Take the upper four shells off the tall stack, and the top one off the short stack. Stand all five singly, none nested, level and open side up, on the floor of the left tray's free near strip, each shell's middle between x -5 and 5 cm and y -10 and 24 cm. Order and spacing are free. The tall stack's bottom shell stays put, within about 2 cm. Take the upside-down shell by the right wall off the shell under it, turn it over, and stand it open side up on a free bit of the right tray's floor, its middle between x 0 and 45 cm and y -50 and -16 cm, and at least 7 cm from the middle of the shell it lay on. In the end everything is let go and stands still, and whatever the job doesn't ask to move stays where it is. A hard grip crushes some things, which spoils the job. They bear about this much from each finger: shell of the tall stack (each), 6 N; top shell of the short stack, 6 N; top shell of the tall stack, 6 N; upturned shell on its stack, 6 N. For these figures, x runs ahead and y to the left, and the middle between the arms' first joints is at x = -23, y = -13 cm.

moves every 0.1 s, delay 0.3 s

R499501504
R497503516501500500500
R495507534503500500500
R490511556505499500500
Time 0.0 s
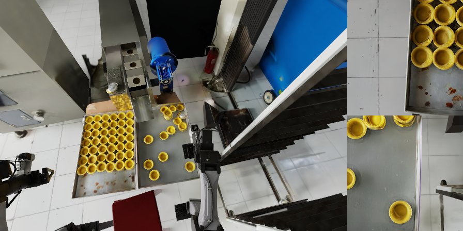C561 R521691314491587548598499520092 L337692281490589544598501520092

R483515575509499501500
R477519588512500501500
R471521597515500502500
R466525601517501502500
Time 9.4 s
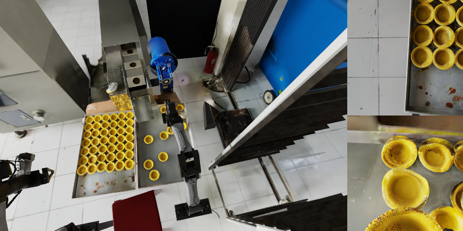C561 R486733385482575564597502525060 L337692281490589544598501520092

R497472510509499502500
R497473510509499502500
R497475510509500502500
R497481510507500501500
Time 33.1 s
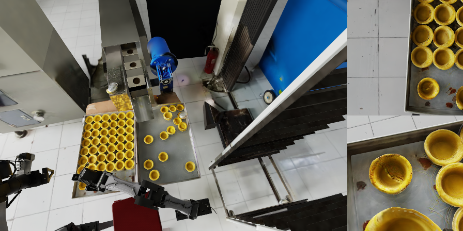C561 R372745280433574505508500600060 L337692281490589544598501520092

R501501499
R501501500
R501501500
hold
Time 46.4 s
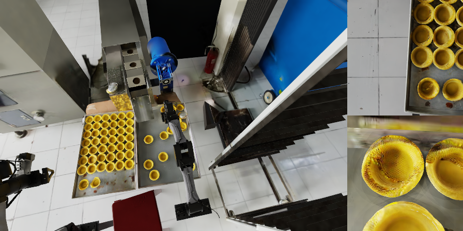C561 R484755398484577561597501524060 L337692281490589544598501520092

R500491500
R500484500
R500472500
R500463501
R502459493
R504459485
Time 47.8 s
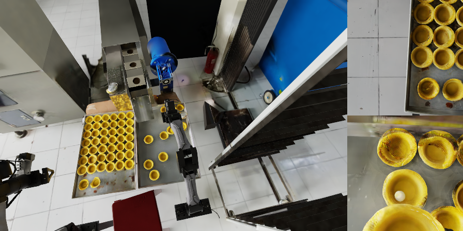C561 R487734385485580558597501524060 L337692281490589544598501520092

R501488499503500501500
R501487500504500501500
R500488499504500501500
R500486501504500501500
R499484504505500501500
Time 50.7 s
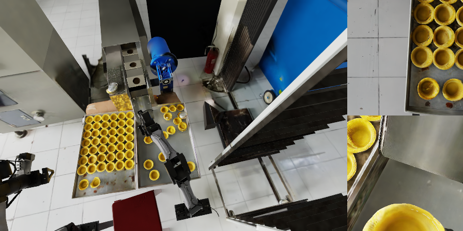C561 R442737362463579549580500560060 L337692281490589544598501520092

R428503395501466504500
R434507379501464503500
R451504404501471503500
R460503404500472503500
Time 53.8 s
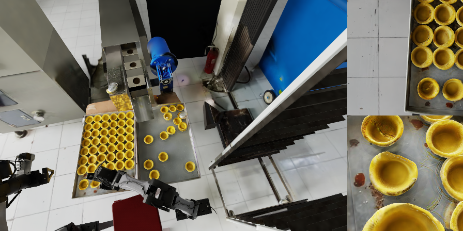C561 R388750282434575505507500600060 L337692281490589544598501520092

R497531493498500496500
R498530492498500496500
R499529492498500496500
R500528492498500495500
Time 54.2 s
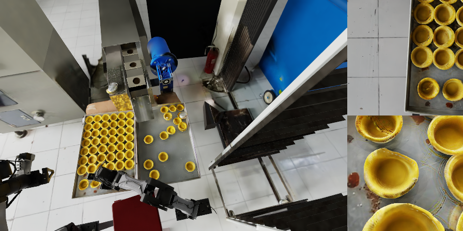C561 R387753282433574505507499600060 L337692281490589544598501520092

R501528492498500495517
R501528492498500495517
R501528492498500495510
R503526492498500495500
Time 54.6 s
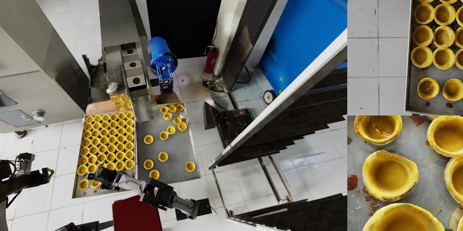C561 R387753282433574506507499600066 L337692281490589544598501520092

R503517495498501496500
R502505500
R504490501
R506478501
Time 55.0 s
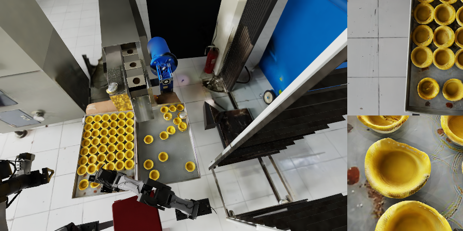C561 R387759280436576504506500600076 L337692281490589544598501520092

R517460500
R527443499
R525445500
R518455501
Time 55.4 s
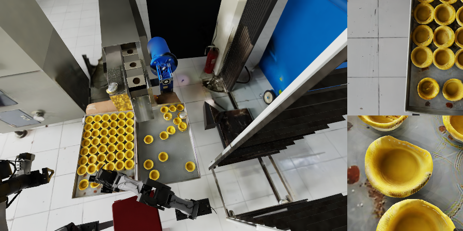C561 R387759280436577503507501600076 L337692281490589544598501520092

R513476501
R512490501500500497500
R511491502
R510489502
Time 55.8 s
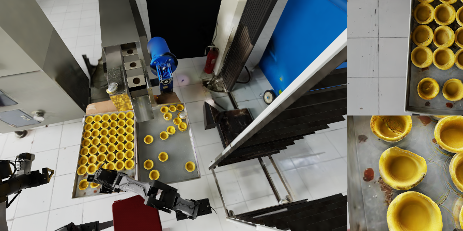C561 R390747279435576504507501600076 L337692281490589544598501520092

R508488503
R505487503
R503489504
R501494503
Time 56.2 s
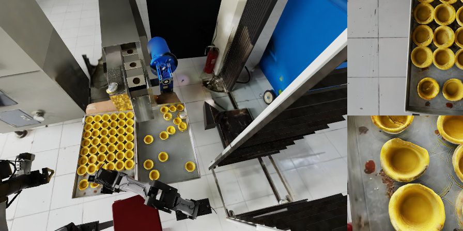C561 R393748278437578503507502600076 L337692281490589544598501520092

hold
R500502500
hold
hold
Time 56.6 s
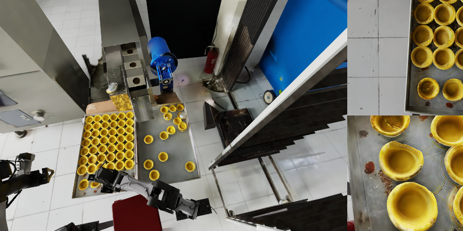C561 R393745279436577504507501600076 L337692281490589544598501520092

hold
hold
hold
hold
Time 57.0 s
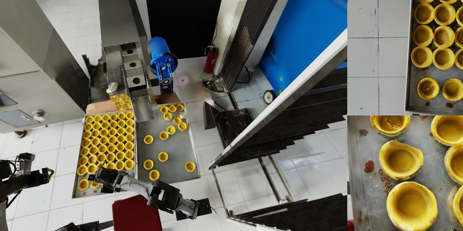C561 R393745279436577504507501600076 L337692281490589544598501520092

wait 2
R500501507500502500500
R504501528499507500500
R512501558499515500500
R523501592499524500500
R536501619499532499500
R552502635499538499500
R539508594498528498500
R555514595497531497500
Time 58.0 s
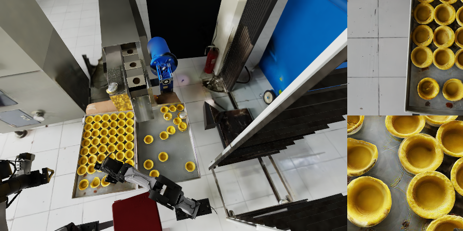C561 R401743303437576516526501597076 L337692281490589544598501520092

R572515601497534497500
R599513619497541497500
R582512593498534497500
R592512585497534497500
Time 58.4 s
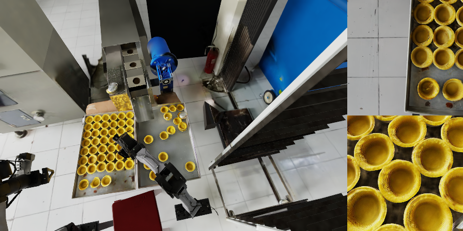C561 R419742336445576535555501584076 L337692281490589544598501520092

R593514570497532498500
R603514569496533499500
R614515564497535499500
R600514549497530498500
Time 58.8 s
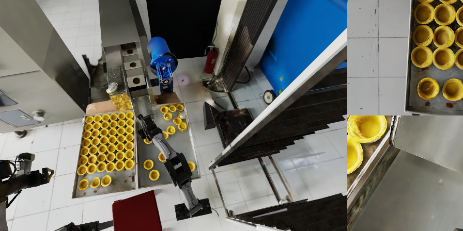C561 R450742367462576553582501558076 L337692281490589544598501520092

R562514528497520498500
R523513513497510499500
R501513505497505499500
R497513503497503499500
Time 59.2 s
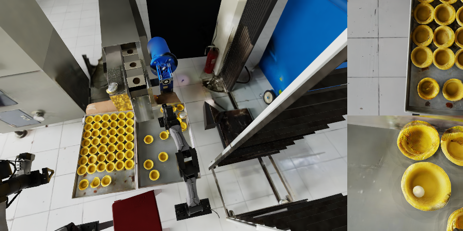C561 R487742385481576562596501528076 L337692281490589544598501520092

R497512503497503499500
R496512504498503499500
R496512504498503499500
R497512502498502499500
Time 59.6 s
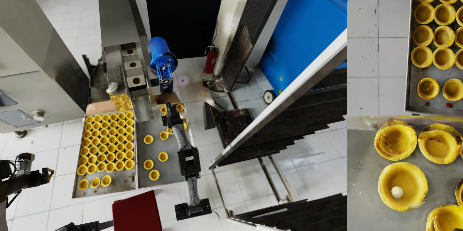C561 R488742385482577561596501527076 L337692281490589544598501520092

R498508500
hold
R500498501
R500497501
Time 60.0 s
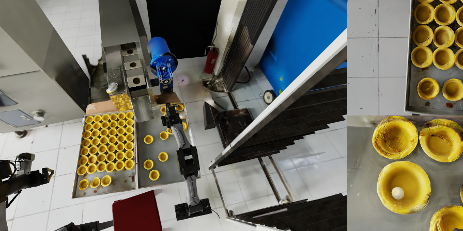C561 R487746386484579560597501525076 L337692281490589544598501520092

hold
hold
hold
R497508511
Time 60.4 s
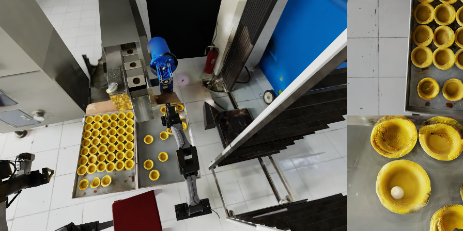C561 R487746386485578560597501524076 L337692281490589544598501520092

R495516519
R495518519
R495523514
R496519512
R495513514
R497511510
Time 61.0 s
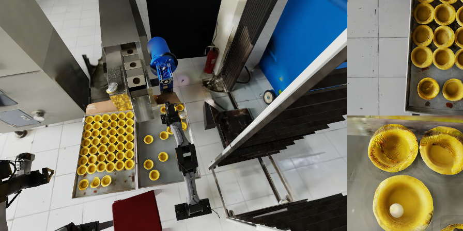C561 R486751391485578560597500524076 L337692281490589544598501520092

R497511507
R498512504
R498511505
R498512504
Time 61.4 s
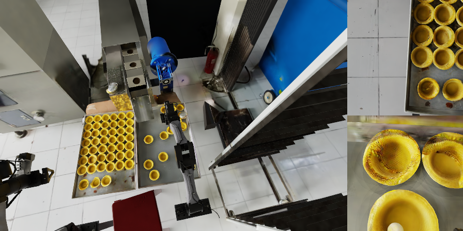C561 R485753396485577562597500524076 L337692281490589544598501520092

R498511503
R498511502
R498510503
R498509502
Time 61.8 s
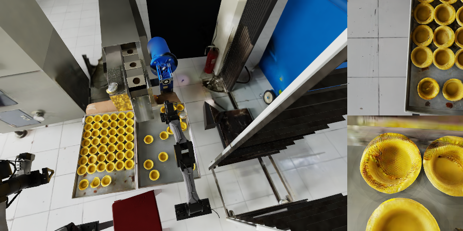C561 R484755398485577562597500524076 L337692281490589544598501520092

R498508500
R499507498
R499506498
R499506498
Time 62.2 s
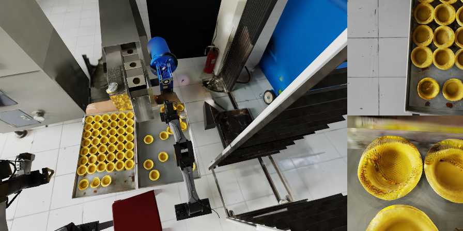C561 R484756399485577562597500524076 L337692281490589544598501520092

R499506498
R500504499
R500503499
hold
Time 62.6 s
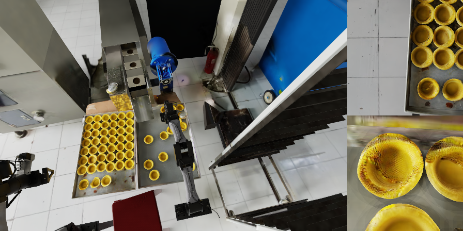C561 R484757399485578561597500524076 L337692281490589544598501520092

hold
hold
R500500500500500500482
R500500500500500500482
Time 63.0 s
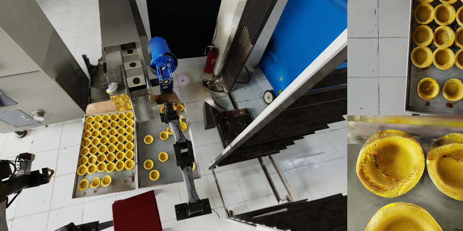C561 R484757399485578561597500524076 L337692281490589544598501520092

R500500500500500500490
hold
hold
hold
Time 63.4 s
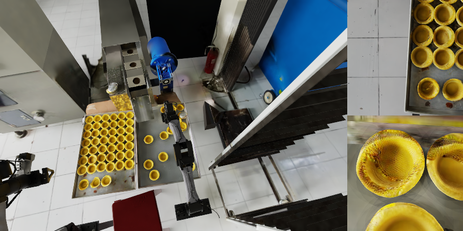C561 R484757399485578561597500524060 L337692281490589544598501520092

R500493500
R500485500
R499473500
R499462501
R502456491
R505455479
R508455465
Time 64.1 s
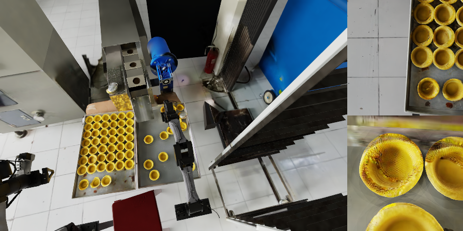C561 R484752399485578561597500524060 L337692281490589544598501520092

R510439460
R510426458506500502500
R507436472507500502500
R508444468506500502500
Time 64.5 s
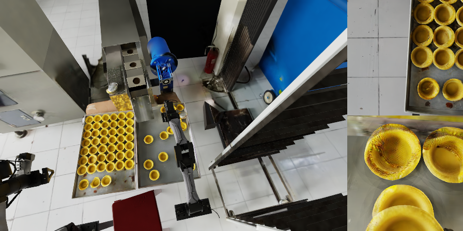C561 R486748391486582555597501524060 L337692281490589544598501520092

R506464479505500501500
R505477483
R502477494505500501500
R502477497505500501500
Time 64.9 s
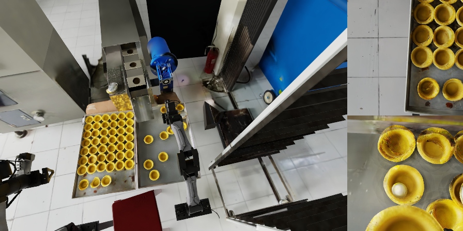C561 R488735381485581557597501524060 L337692281490589544598501520092

R501476497505500502500
R501475498505500502500
R501476499505500502500
R501481500504500501500
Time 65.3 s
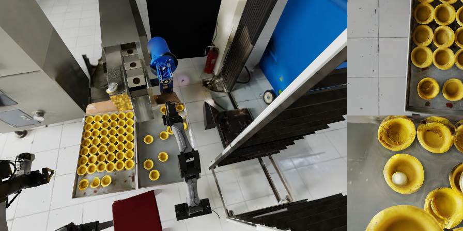C561 R488735380485581556597501524060 L337692281490589544598501520092

R501490500
hold
R500504501
R500504501
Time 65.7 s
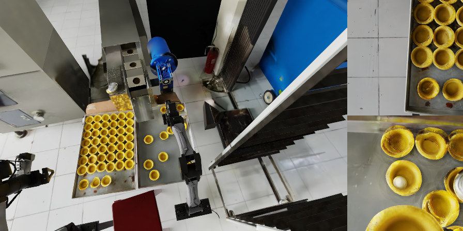C561 R488728380484578560597501524060 L337692281490589544598501520092

R500504501
R500504501
R500503501
R500503501
R500503501
R500503501
R500503501
R492504497500498500500
R467507487500491500500
R433510469500480500500
R395509446501468500500
R369504421503458501500
R404490440505467503500
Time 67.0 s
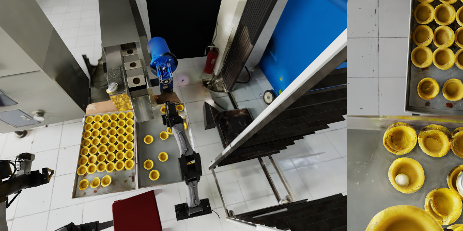C561 R478735374481581555594500533060 L337692281490589544598501520092

R406486426506464505500
R409489409506460506500
R403498376504453506500
R423495402503462506500
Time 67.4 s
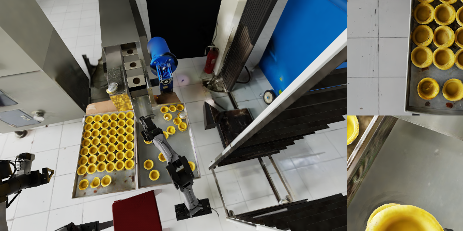C561 R446740352463582543577501564060 L337692281490589544598501520092

R433494397503461507500
R451493402504464508500
R461495392503463507500
R465493394502464508500
